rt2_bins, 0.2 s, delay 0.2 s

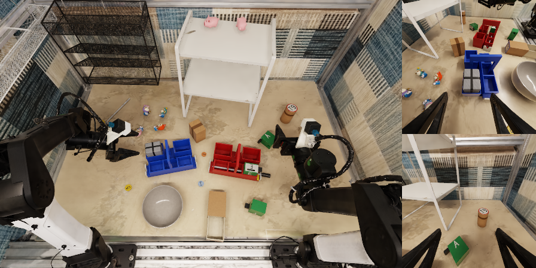R 375 -302 154, 100 3 -8, 2 -100 -3, 94. L 337 236 119, 17 -85 -50, -98 -19 -1, 70. Camera -2 0 744, 52 1 -86, 0 -100 -1

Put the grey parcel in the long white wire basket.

0 128 128 128 128 128 128 0 130 122 123 128 128 128 66
